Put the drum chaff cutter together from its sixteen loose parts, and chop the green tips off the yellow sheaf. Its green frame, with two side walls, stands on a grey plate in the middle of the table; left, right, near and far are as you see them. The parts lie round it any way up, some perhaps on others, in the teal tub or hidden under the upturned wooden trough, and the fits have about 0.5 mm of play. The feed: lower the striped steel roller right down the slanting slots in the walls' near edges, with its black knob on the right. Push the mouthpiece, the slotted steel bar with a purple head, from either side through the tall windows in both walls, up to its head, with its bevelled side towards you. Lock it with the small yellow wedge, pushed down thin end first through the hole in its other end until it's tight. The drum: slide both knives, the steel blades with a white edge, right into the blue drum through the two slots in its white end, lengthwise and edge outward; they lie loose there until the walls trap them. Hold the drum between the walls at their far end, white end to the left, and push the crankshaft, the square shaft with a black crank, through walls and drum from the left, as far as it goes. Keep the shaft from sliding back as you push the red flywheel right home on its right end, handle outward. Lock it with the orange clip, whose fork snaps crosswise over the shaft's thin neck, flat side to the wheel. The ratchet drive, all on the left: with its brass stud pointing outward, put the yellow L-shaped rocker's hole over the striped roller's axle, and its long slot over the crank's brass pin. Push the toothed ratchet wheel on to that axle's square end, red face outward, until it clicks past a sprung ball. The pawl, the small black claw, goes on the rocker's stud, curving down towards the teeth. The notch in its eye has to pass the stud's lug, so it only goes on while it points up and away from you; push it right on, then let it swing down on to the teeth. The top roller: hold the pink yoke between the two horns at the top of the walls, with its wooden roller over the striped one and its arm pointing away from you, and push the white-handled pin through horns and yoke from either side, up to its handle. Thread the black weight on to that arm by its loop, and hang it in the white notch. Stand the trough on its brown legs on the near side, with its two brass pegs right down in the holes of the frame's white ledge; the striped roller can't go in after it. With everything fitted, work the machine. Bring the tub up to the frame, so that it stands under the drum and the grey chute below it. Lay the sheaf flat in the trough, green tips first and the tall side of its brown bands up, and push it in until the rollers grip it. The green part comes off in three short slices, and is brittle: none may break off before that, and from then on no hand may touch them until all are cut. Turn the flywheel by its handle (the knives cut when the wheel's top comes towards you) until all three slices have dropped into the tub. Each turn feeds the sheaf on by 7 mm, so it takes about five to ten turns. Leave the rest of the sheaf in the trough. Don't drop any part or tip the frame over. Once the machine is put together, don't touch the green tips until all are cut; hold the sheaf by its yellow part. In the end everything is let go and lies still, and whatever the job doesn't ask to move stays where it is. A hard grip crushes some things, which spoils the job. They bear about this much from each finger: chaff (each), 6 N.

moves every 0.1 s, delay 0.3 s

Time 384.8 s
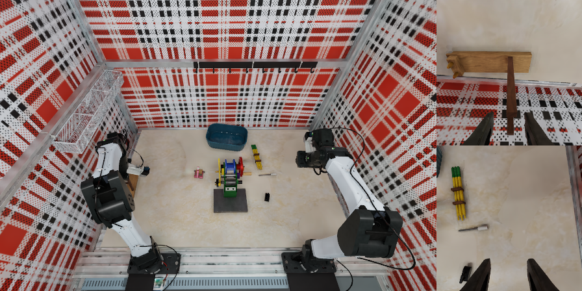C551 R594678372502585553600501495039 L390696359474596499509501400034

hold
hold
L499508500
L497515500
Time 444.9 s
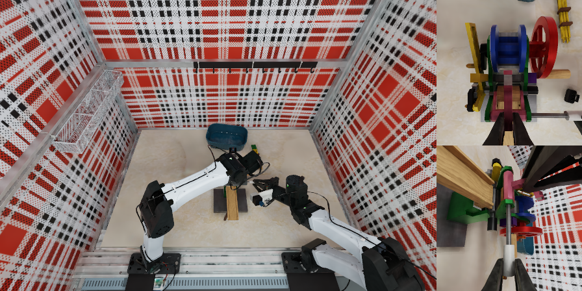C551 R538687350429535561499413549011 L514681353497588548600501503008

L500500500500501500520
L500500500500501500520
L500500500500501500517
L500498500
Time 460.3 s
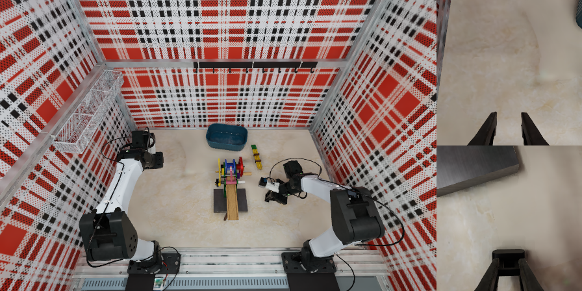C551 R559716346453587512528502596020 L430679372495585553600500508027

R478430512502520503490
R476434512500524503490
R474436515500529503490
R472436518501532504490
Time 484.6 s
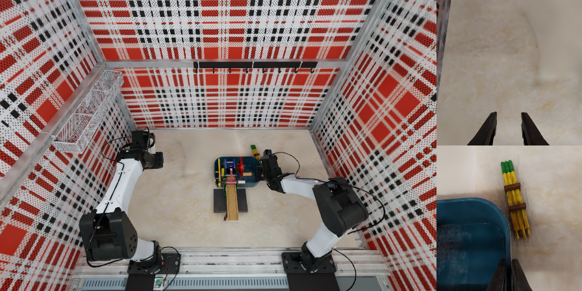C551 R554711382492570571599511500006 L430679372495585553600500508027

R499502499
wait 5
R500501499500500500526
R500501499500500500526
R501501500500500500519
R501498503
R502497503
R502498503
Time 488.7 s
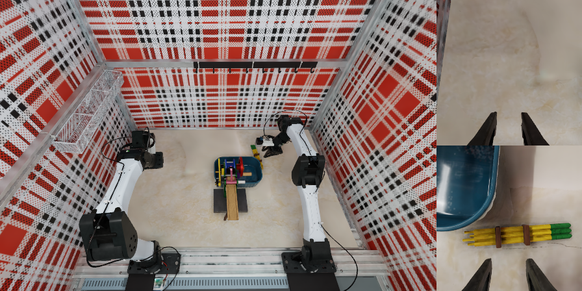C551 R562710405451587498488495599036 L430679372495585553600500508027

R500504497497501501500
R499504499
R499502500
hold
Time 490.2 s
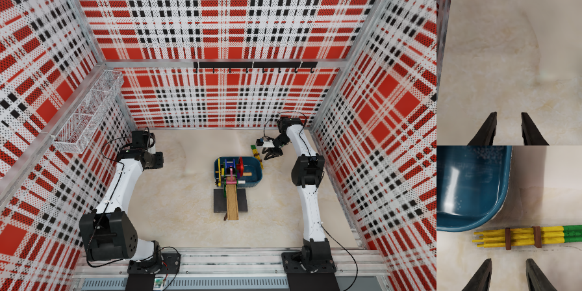C551 R562711403450587494487499599036 L430679372495585553600500508027

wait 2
R496506498501498500500
R492512498
R490512498501497500500
R489505504505496500500
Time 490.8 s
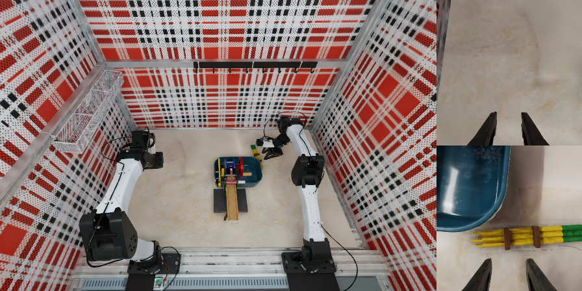C551 R562714402450586493488501599036 L430679372495585553600500508027

R489500505506496500500
R488501502504496500500
R489500501504496500500
R491496502504497500500
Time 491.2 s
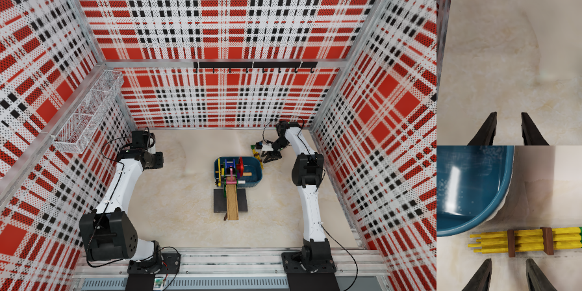C551 R562719402450586492487502599036 L430679372495585553600500508027

R491498500503497500500
R491497501503498500500
R489498500503498500500
R490497500503498500500
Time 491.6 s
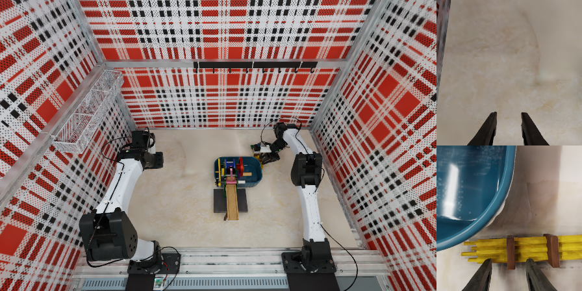C551 R560721402450586492486501599036 L430679372495585553600500508027

R490497500503498500500
R491497500502498500500
R491497500
R491497500
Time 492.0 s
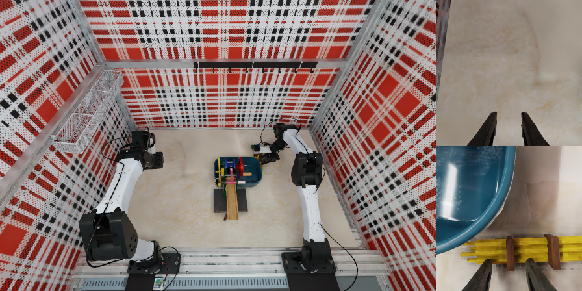C551 R560721402450586493486500599036 L430679372495585553600500508027

R492497500
R493497500
R496497500
R499498500
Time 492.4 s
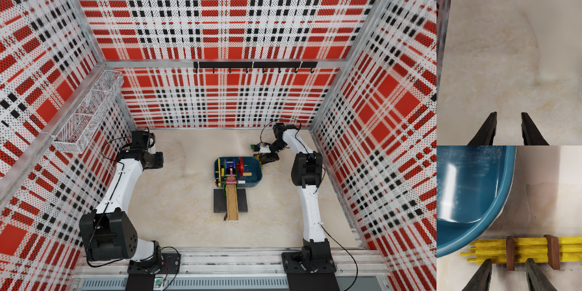C551 R559721402450586493486499599036 L430679372495585553600500508027

R501498500
R502498500
R502498500
R502498500
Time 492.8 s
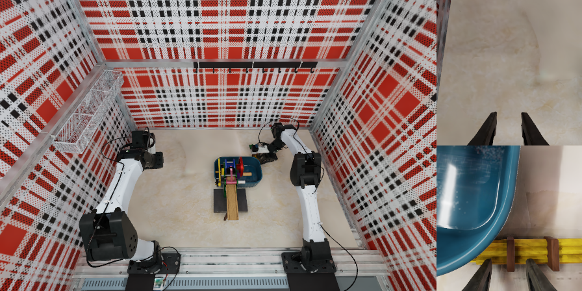C551 R557721402450586493484499599036 L430679372495585553600500508027

R502498500
R502499500
hold
hold
hold
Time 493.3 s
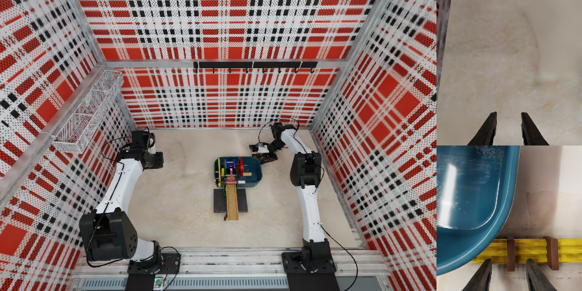C551 R557721402450586493484499599036 L430679372495585553600500508027

hold
R501500500500500500495
R501500500500499500495
R500500500500499500490
R500500500500499500490
R500500500500500500490
R500500500500500500490
R500500500500500500490
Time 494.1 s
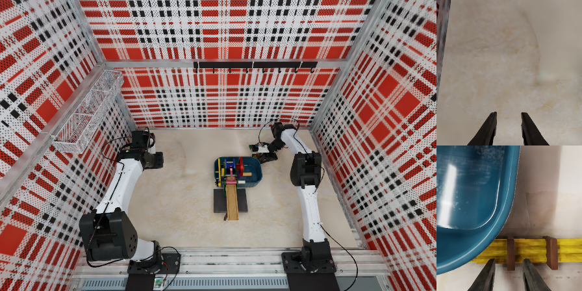C551 R557721402450586493484499599024 L430679372495585553600500508027

R500500500500500500492
R500500501500500500494
R500500500500500500495
R500500500500500500495
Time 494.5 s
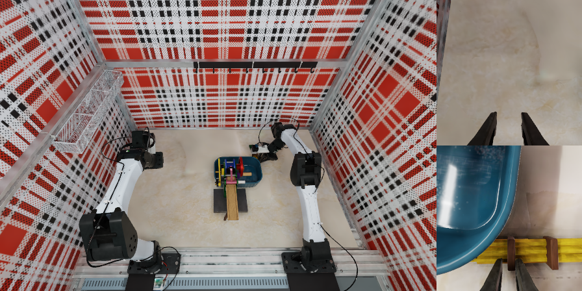C551 R557721402450586493484499599010 L430679372495585553600500508027

R500501500500500500495
R500501500500500500495
R500501500500500500505
hold
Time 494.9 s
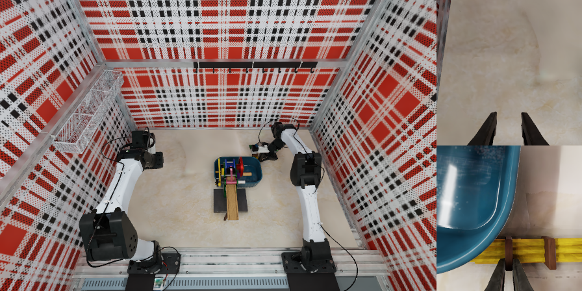C551 R557721402450586493484499599007 L430679372495585553600500508027

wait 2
R503494501
R507487501
R510471502
R514462501
R518457494499502500500
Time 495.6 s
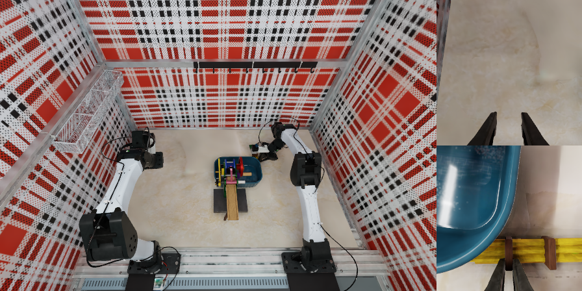C551 R557719402450586494484498599008 L430679372495585553600500508027

R515482485493502499500
R510505476487501499500
R504508483490500499500
R502508488492500500500
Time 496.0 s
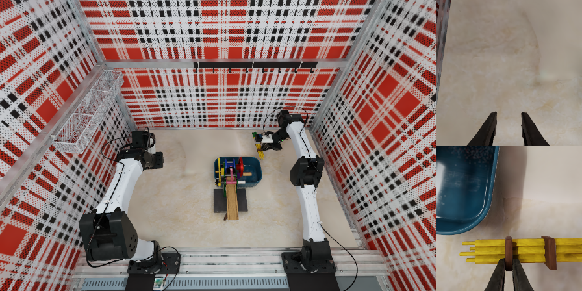C551 R561702406450586503485488598008 L430679372495585553600500508027

R502508490493500500500
R502508491494500500500
R502507491494500500500
R501507491494500500500
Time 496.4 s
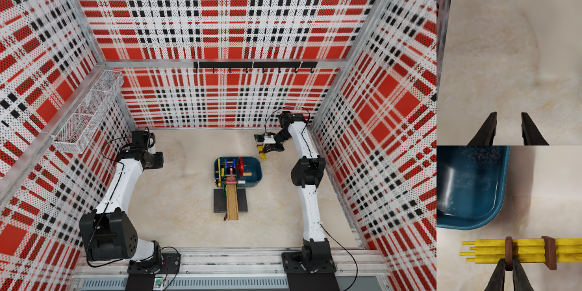C551 R561702404450587500485492599008 L430679372495585553600500508027

R502507492494500500500
R501507491494501500500
R501504491495501500500
R501502491495500500500
R500496495
R500490499
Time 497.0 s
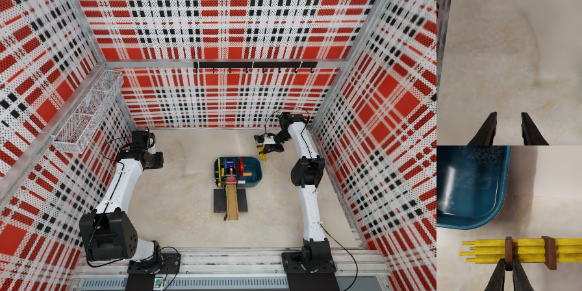C551 R562706402450586496485496599008 L430679372495585553600500508027

R500497494
R500501491495500500500
R500501491495500500500
R500501491495500500500
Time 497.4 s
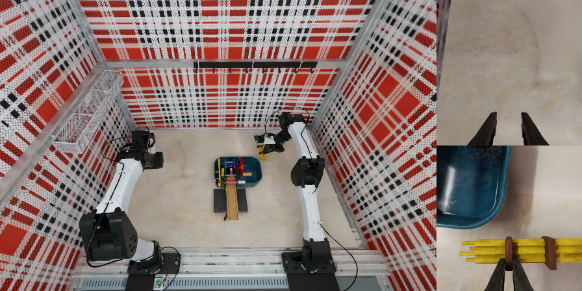C551 R562704404450587498485493599008 L430679372495585553600500508027

R500501491495500500500
R500501491495500500500
R500501491495500500500
R500501492495500500500
R500501492496500500500
R500500492496500500500
R500500492496500500500
R500498493497500500500
R500499493497500500500
R494480483497500500500
R489460473
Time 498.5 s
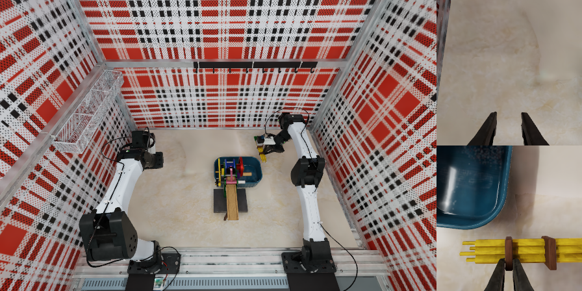C551 R562705403450587497485494599008 L430679372495585553600500508027

R482441465501501500500
R478427464506502500500
R471432460507502500500
R468445464509502501500
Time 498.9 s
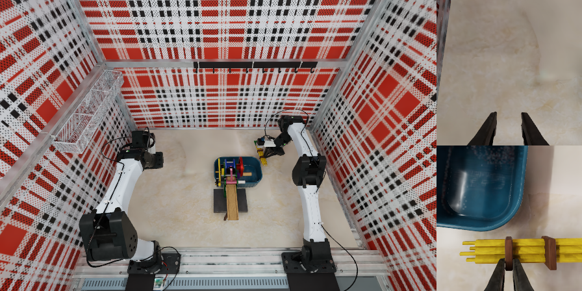C551 R561699393450586490486504599008 L430679372495585553600500508027

R471462470508503501500
R474472481510504501500
R476475492513504502500
R475477495516504502500
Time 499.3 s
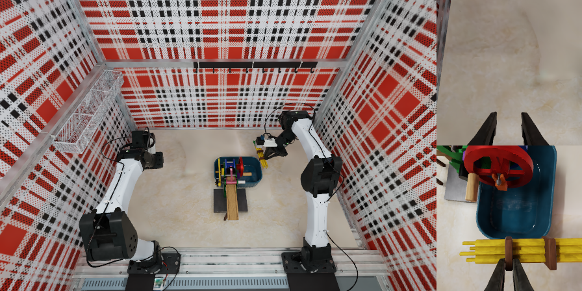C551 R554683375451586486486508599008 L430679372495585553600500508027

R473476497518503502500
R472476499519503503500
R472478500520503503500
R472481500520504504500
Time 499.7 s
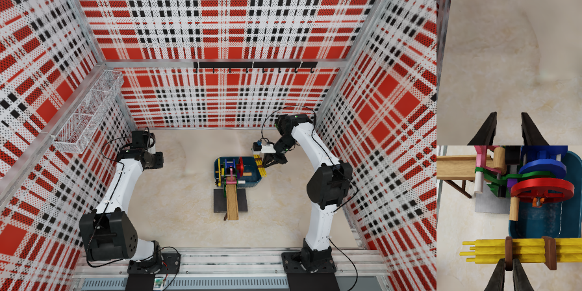C551 R548676360452586482489514598008 L430679372495585553600500508027

R472483500520504504500
R470484500520504504500
R468485500520505505500
R467486500520505505500
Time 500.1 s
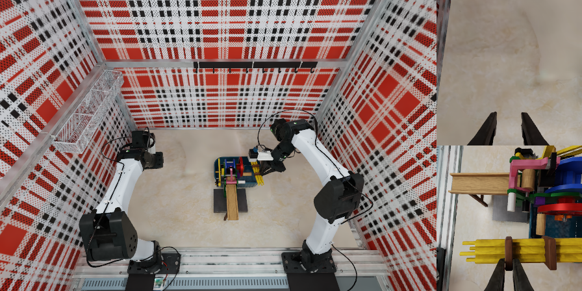C551 R543673349453587482490514598008 L430679372495585553600500508027

R466488500520505506500
R465489500520506507500
R464490501519506507500
R462491501519506508500
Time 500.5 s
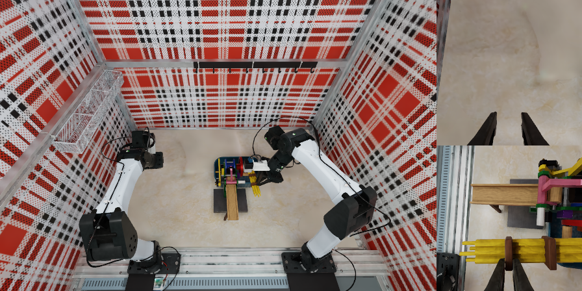C551 R537671334456588483491514599008 L430679372495585553600500508027

R460492501519506509500
R459494501519507511500
R457495501519507512500
R454496501519507513500
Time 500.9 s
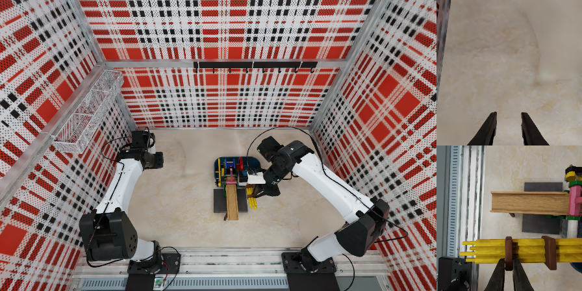C551 R533672323459590484492514599008 L430679372495585553600500508027

R452496501518507514500
R451500502517508515500
R450503503517508516500
R449504504517508518500
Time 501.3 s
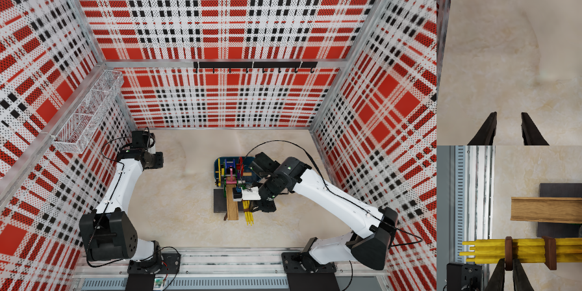C551 R528677310463592486493512599008 L430679372495585553600500508027

R448506510516508519500
R448505516516507521500
R449503521515507522500
R451495523515505522500
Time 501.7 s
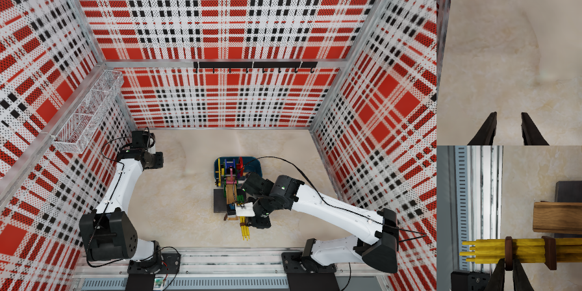C551 R525686302467594489496511599008 L430679372495585553600500508027

R455496526513504520500
R460498528511504517500
R463500529511503516500
R465502528510502515500
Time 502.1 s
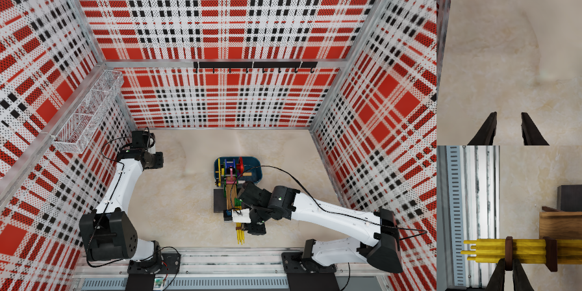C551 R521689302461592493498506600008 L430679372495585553600500508027

R467504528510502514500
R470506527509502512500
R472508527509502511500
R473510527509502510500
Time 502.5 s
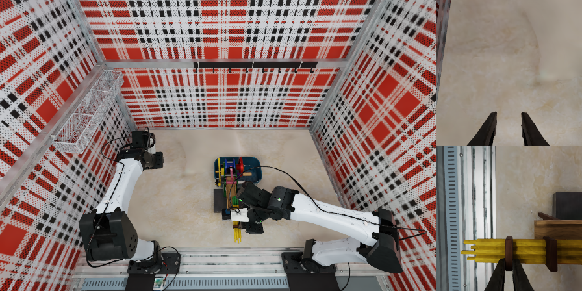C551 R519690304458590495498505600008 L430679372495585553600500508027

R474510527509502510500
R475508525509502509500
R476508524509503508500
R476508523510503508500
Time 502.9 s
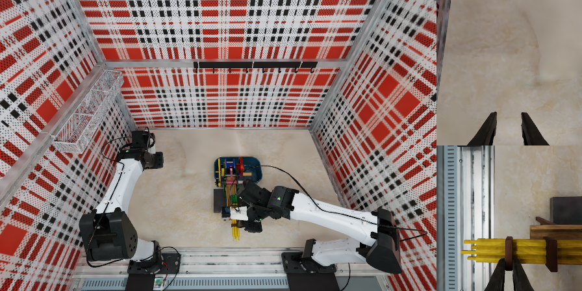C551 R518690305454589494498505600008 L430679372495585553600500508027

R476508523510503508500
R476508523510503508500
R477508523510502508500
R477508523509502507500
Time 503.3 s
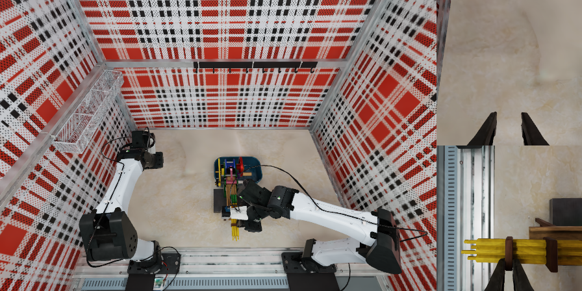C551 R518690305454589494497505600008 L430679372495585553600500508027

R477507523509503507500
R477499523509503507500
R477492523509503507500
R477484523510503507500
R477479522510503508500
R477472522511503509500
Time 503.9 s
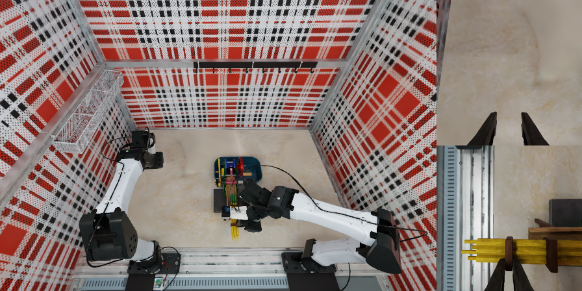C551 R518690305455589493498506600008 L430679372495585553600500508027

R474465522511502511500
R470467523511502514500
R467471523512501516500
R467478523512501516500
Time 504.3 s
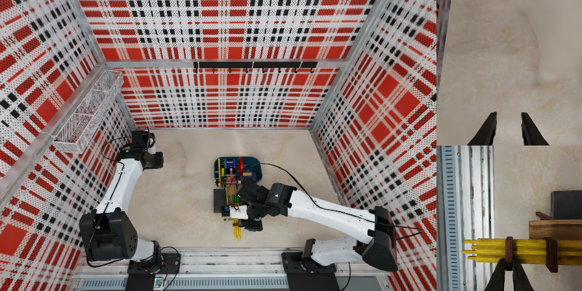C551 R521688305462592493499507600008 L430679372495585553600500508027

R465478524512501517500
R463478525513501517500
R463477525513502518500
R463478525513501518500
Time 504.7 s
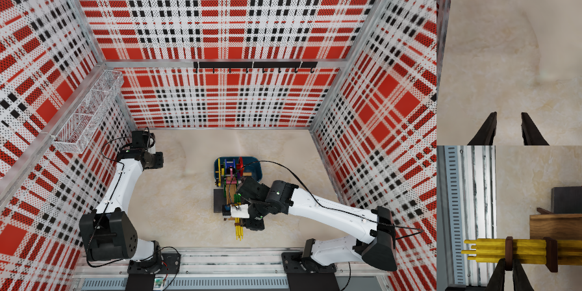C551 R522686305463593492499508600008 L430679372495585553600500508027

R465480522511501517500
R468482519510501516500
R471484516508500514500
R476487513507500512500
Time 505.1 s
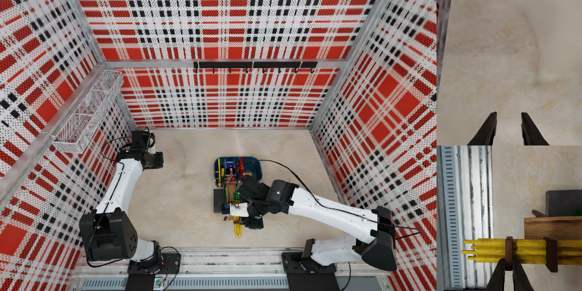C551 R519685307460591497500503600008 L430679372495585553600500508027

R480489511505500510500
R483491509504500508500
R487493507503500506500
R490495504502500505500
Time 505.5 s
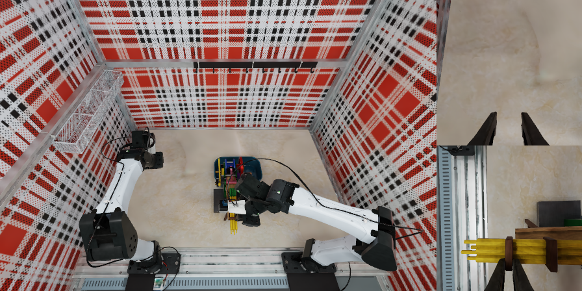C551 R515683310454589501500499600008 L430679372495585553600500508027

R494497502501500503500
R498499501
hold
R501501499
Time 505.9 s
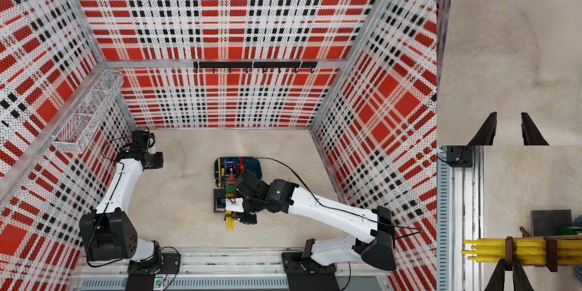C551 R512681311450586503500497600008 L430679372495585553600500508027

R501501498
R501501498
R501501498
R501501498
R501501498
R501501499
R502501499 L509501493495499496500
R502501499 L519501487490497491500
R501501498 L534501475481494483500
R501501498 L547502467475492476500
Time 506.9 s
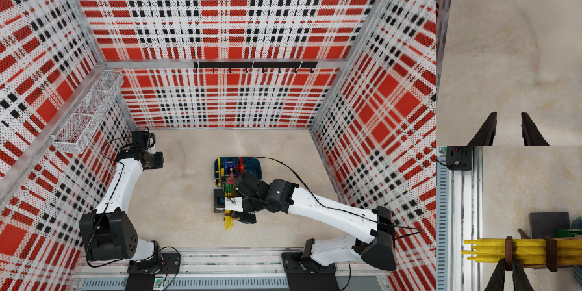C551 R512681312449586503500497600008 L431679371496586552600500509027

L554505457469490471500
L556508450465489469500
L557507446463488468495
L558504446462487467495
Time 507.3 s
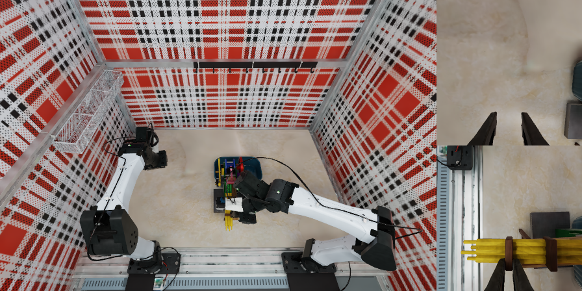C551 R512681311450586503500497600008 L441677366508592538598485515027

L559501446462487467495
L560498447462487467500
L561496448462487466500
L561497447461487466500
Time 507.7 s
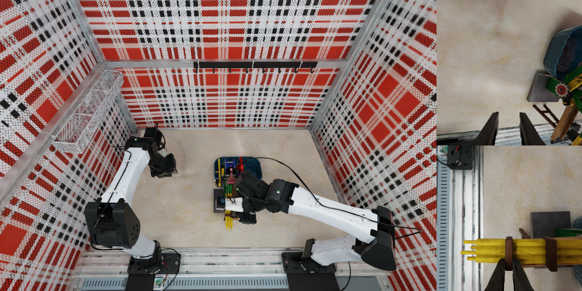C551 R512681311450586503500497600008 L456680353533594510588465533022

L560498447459488466500
L559494450460488466500
L551490458466489470500
L542487467472490475500
